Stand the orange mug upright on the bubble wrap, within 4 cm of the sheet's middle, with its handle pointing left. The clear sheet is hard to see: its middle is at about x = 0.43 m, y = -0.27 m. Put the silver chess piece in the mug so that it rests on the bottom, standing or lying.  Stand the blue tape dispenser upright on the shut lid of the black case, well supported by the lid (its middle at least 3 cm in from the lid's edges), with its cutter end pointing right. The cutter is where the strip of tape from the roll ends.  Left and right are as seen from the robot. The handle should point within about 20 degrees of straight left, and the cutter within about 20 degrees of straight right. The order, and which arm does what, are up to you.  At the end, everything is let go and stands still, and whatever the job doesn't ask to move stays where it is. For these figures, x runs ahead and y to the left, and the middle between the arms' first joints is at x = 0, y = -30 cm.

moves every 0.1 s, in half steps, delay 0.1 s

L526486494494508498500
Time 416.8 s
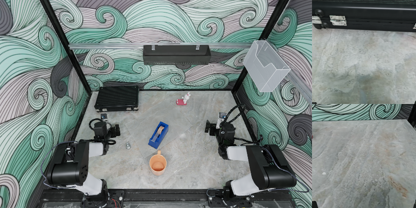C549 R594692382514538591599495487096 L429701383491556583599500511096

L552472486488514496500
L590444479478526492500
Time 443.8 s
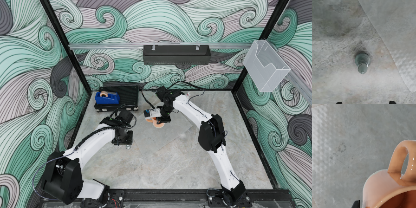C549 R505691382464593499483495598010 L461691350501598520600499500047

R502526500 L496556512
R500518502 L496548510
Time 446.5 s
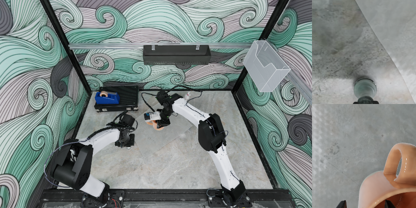C549 R505698383463593500483493598037 L460706354500598519600500500015

R506506492 L500500498500500500486
R516480492
R526454494
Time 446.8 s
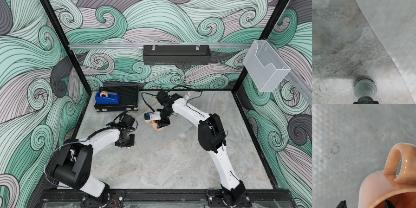C549 R505698382464593500483494598037 L460706354500598519600500500015

R540420496498502498500
R548390498502504502500
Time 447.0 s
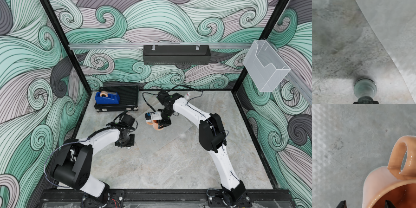C549 R508695382465594498484496599037 L460706354500598519600500500015

R572398491500518504500 L500480500
R594424479498532504500 L500458500
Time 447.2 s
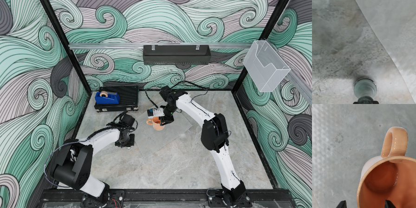C549 R513685383463593502487493599037 L460707354500598519600500500015

R622454469492548504500 L508426506500504500490
R634474471490560504500 L518392518504506500490
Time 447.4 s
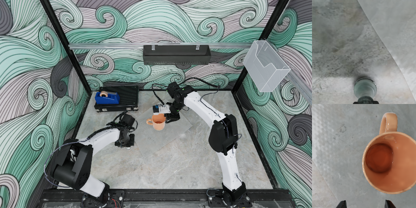C549 R524680379464593503497496600037 L460705353499599516600501500015

R636478483494568508500 L548376544508520498490
R636476491498572508500 L570378556508530498490
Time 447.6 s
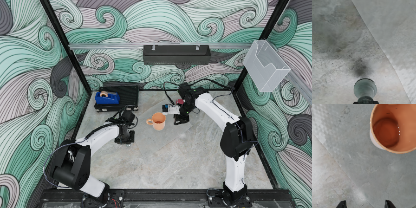C549 R537678375464593506515499599037 L462695357501598520600500499015

R622474495500566508500 L590394561506540502490
R606476497502558508500 L598414561500544504490
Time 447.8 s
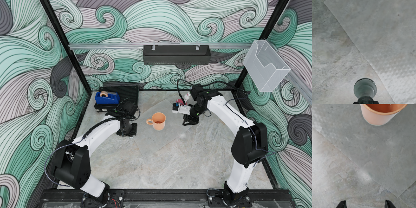C549 R548675373464592513533500594037 L469685365504597525600499491015

R576486501502544506500 L600428563498546504490
R554496502500532504500 L604432569500546502490
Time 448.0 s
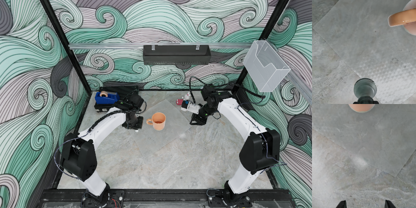C549 R557673372464592518545500589037 L477679371505597525598500480015

R524502508498518502500 L609454573500546500490
R508508510498510500500 L615476573500548500490
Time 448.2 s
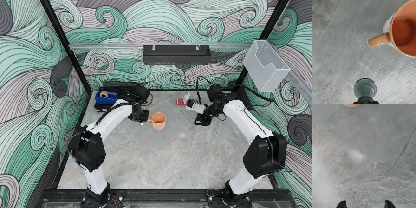C549 R560672372465591520550500586037 L486674380508596527596501471015

R500508510 L608504565498546500490
R498508508 L600518557498542500490
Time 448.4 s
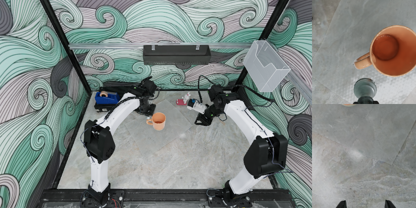C549 R560672372465591520551501586037 L495674388510596527592501461015

R498508508 L574520535498534500490
R500508508 L558512522498528498490
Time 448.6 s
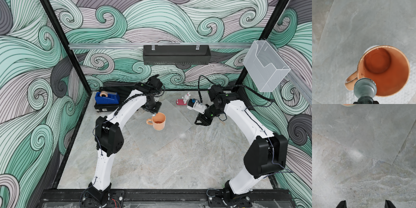C549 R560672372465591520552501586037 L501677393512596526589501454015

R500508508 L534502502498520498490
R500508506 L524492498500514498490
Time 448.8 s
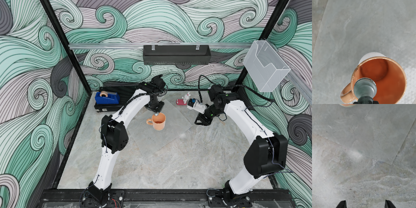C549 R560672372465591521552500585037 L503678394513596525587501450015

R500508506 L516492492500510498490
R500508504 L518492494500508496490
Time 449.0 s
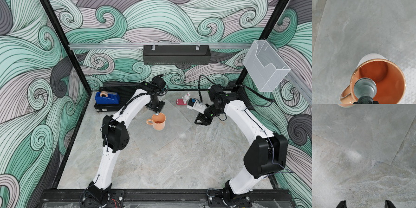C549 R560672373465591522553500585037 L503678394512596524586502449015

R500508502 L518492496500508496490
R500506502 L518492494500508496490
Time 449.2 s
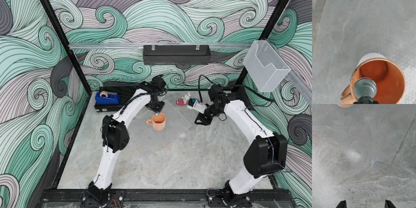C549 R560673373466591521553500585037 L503678394513596524586502449015

L516494496500506496490
L512500496
